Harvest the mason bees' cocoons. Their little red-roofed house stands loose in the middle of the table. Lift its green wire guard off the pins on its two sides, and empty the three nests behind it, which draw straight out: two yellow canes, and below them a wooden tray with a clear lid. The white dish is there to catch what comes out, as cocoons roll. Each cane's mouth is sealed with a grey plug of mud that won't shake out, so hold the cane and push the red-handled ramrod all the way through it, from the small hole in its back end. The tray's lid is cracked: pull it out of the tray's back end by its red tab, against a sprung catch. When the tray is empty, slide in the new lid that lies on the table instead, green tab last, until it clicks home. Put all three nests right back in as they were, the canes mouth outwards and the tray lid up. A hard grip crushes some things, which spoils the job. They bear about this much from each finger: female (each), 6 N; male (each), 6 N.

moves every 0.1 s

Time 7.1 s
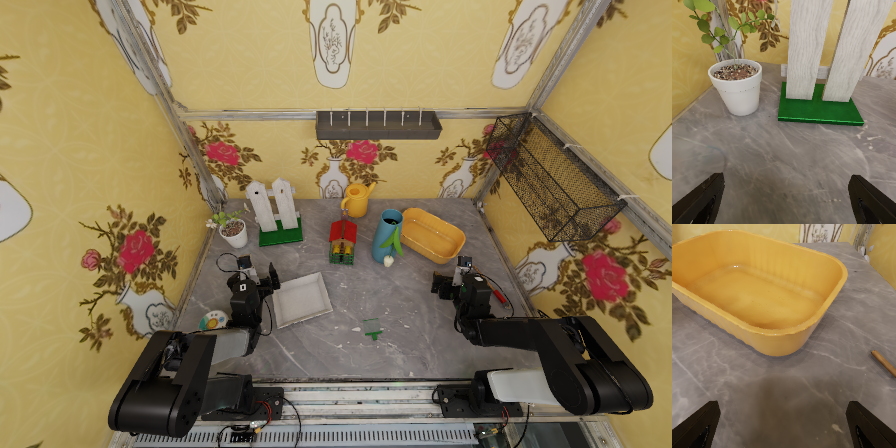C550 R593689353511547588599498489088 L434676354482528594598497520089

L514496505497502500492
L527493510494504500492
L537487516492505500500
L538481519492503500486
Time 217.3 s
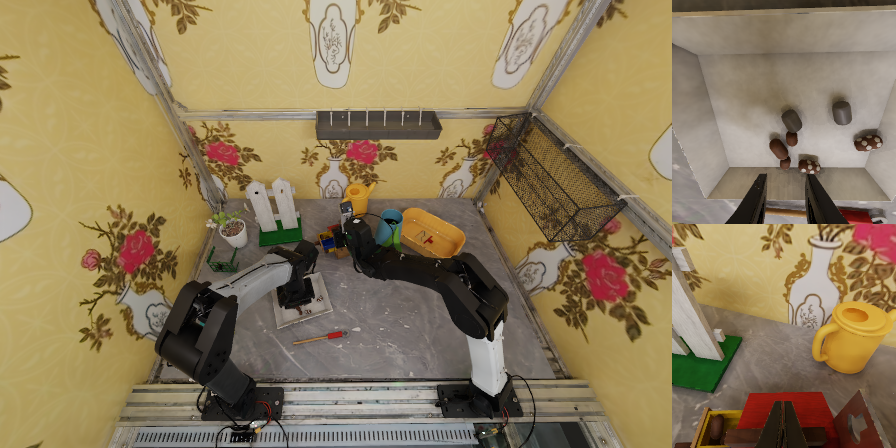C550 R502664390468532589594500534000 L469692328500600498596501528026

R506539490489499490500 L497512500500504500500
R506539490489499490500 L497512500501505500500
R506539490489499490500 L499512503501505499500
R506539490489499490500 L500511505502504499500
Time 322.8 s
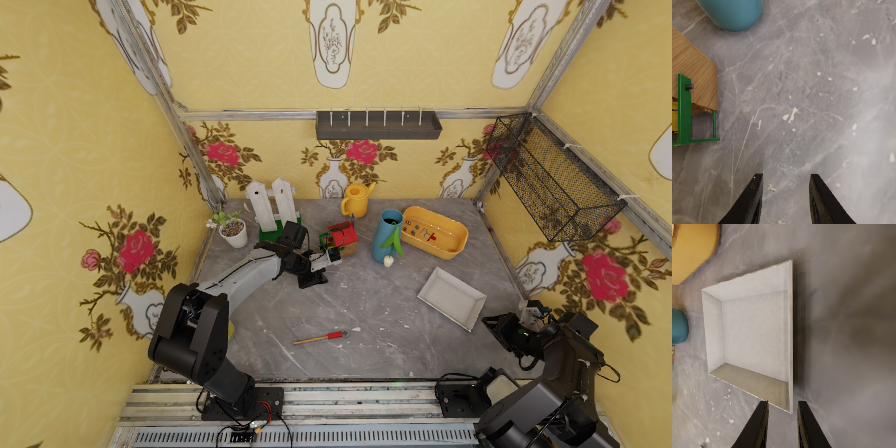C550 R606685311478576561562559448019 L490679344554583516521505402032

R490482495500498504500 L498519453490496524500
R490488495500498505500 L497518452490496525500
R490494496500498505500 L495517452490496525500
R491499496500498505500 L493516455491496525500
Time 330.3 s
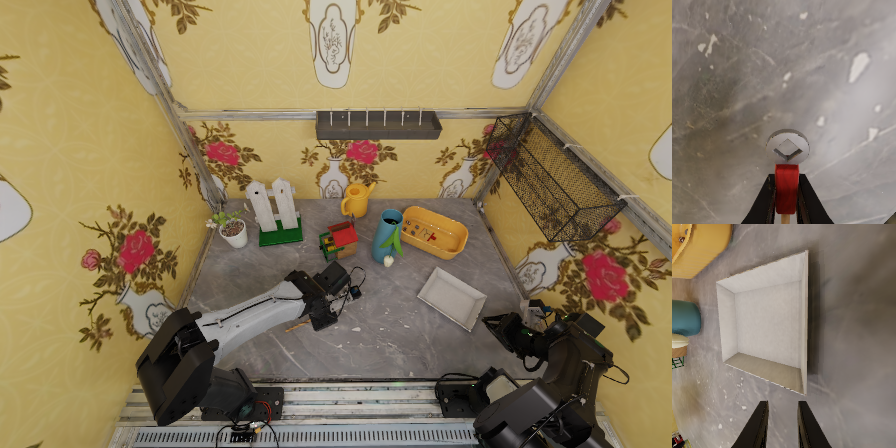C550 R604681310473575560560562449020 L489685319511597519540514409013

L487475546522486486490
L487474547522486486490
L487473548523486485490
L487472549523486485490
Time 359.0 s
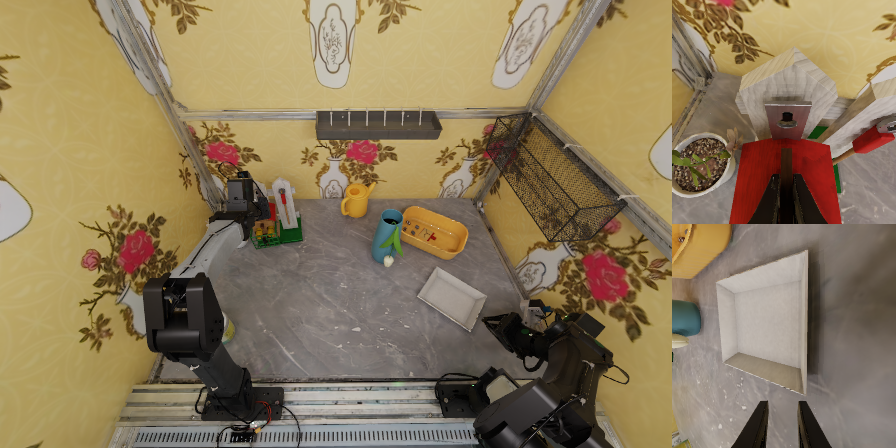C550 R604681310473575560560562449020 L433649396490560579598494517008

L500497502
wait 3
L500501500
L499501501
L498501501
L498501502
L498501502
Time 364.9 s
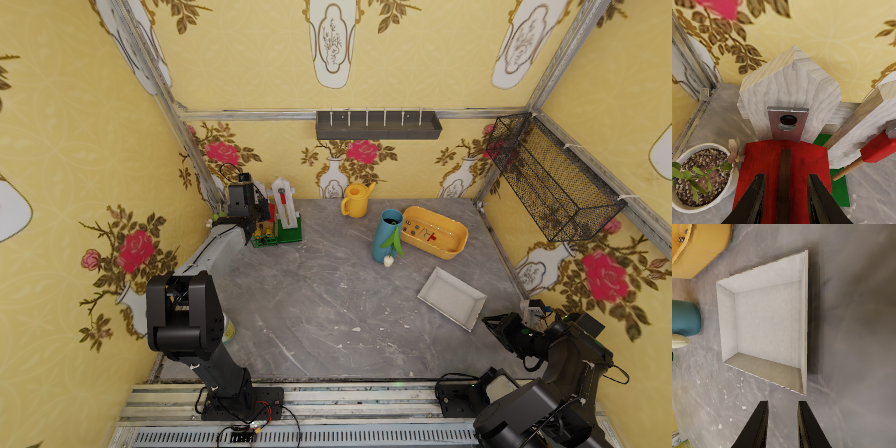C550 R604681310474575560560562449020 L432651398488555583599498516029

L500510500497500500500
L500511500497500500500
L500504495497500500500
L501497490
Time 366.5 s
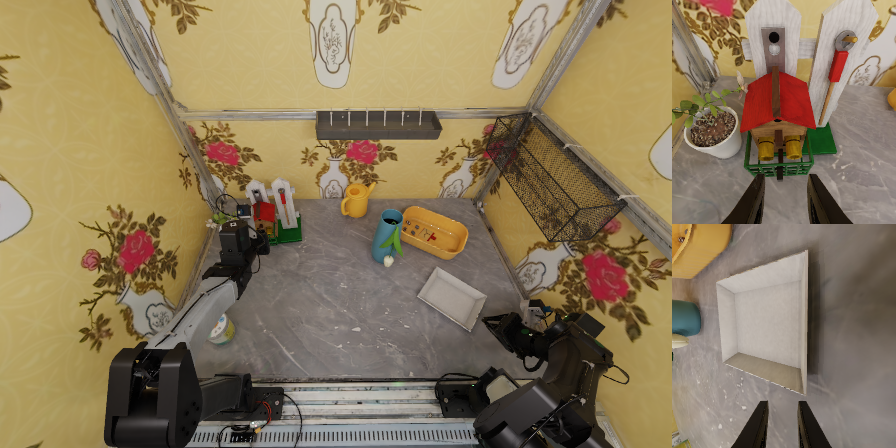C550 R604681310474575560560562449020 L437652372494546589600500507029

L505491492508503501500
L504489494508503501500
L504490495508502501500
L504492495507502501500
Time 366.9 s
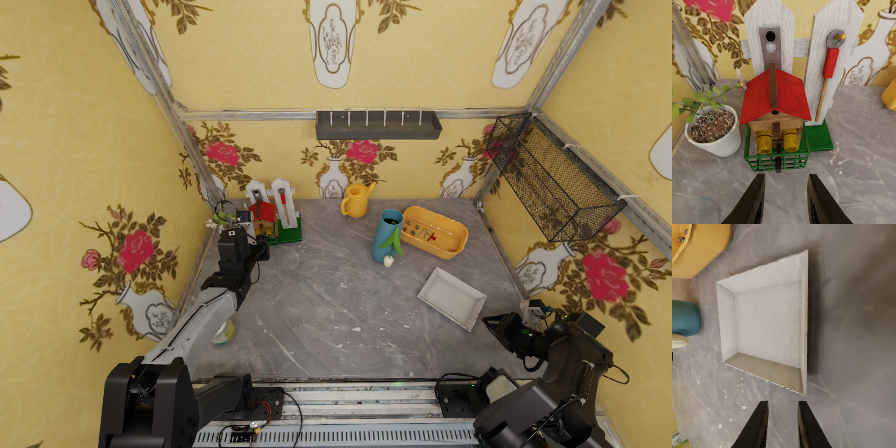C550 R604681310474575560560562449020 L438653368496542591600500504029

L504493495506502501500
L503492497506502501500
L502491499505502501500
L502491501505501500500
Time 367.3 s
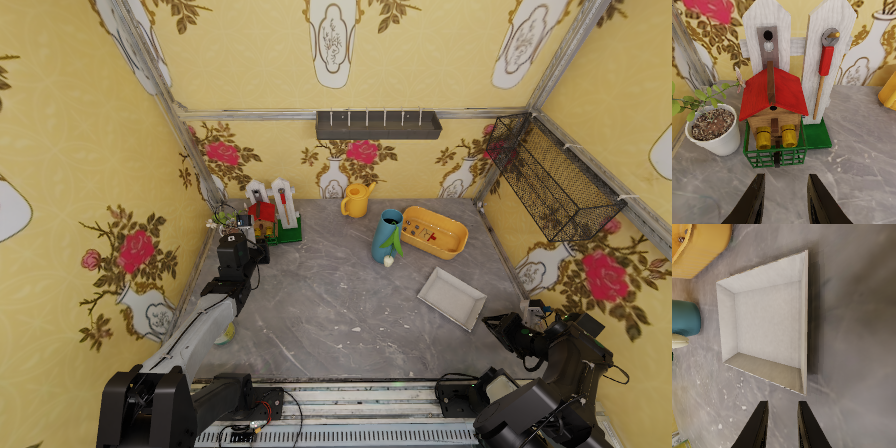C550 R604681310474575560560562449020 L439653366497540592600501503029

L502492502504501500500
L502493502504501500500
L502493502504501500500
L502493502504501500500
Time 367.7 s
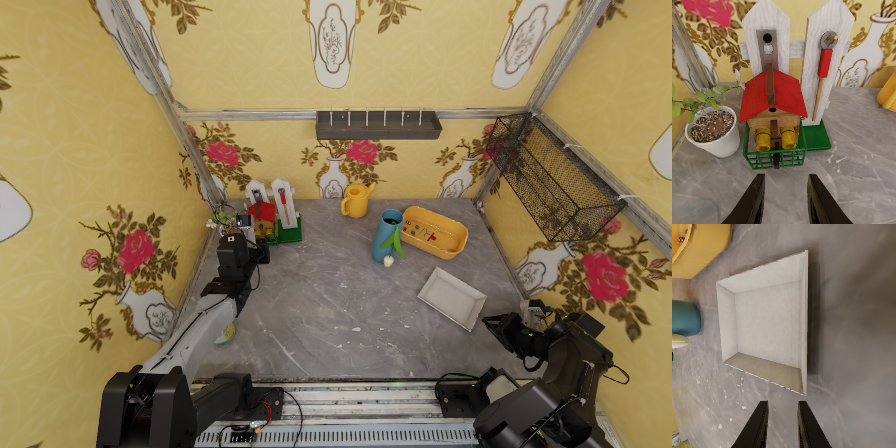C550 R604681310474575560560562449020 L439652366497539592600501503029

L501493502503501500500
L501495502
L501497501
hold
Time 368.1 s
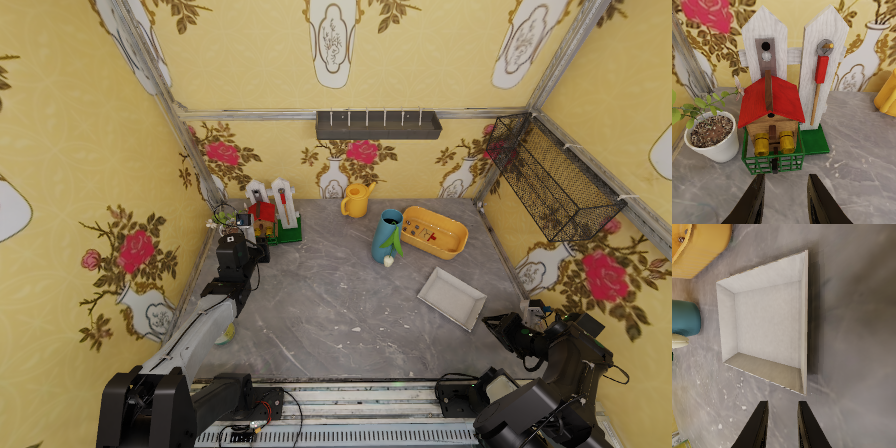C550 R604681310474575560560562449020 L439651367498537593600501502029

hold
hold
hold
hold
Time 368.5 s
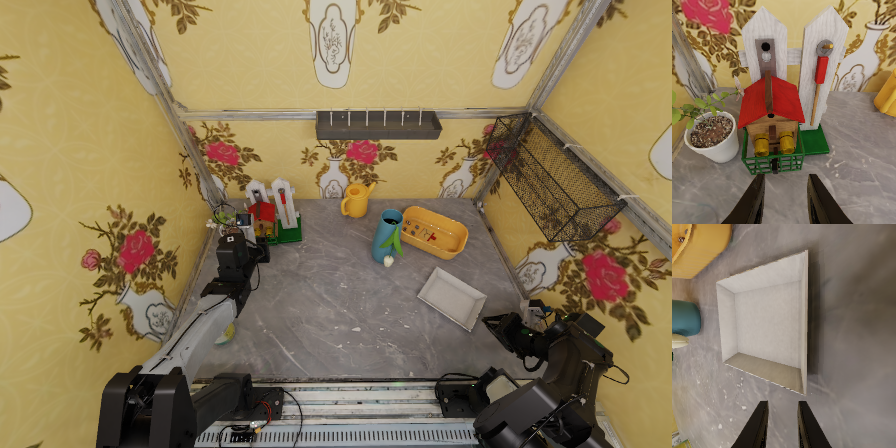C550 R604681310474575560560562449020 L439651367498537593600501502029

hold
hold
hold
hold
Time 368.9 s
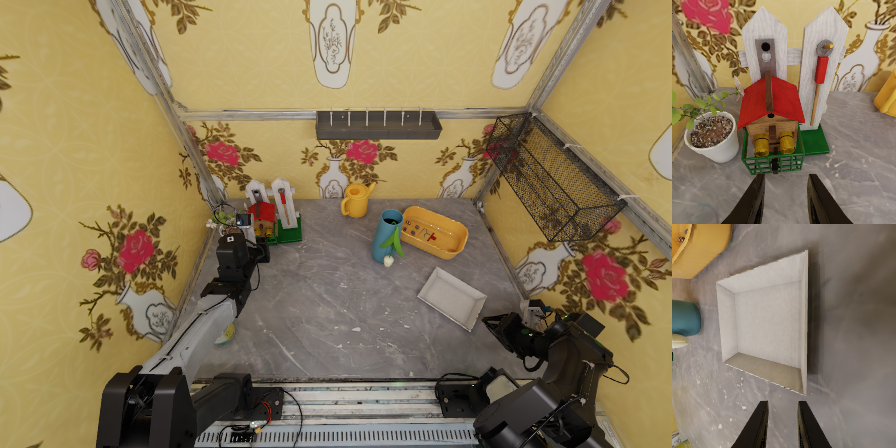C550 R604681310474575560560562449020 L439651367498537593600501502029

hold
hold
hold
hold
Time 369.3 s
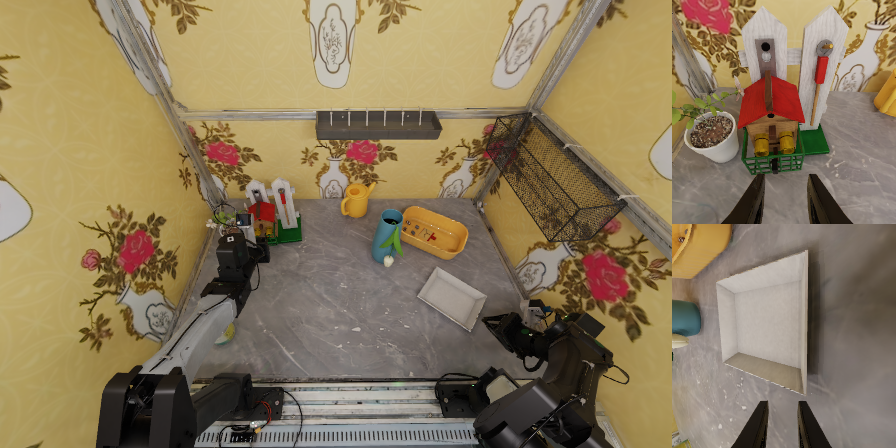C550 R604681310474575560560562449020 L439651367498537593600501502029

done
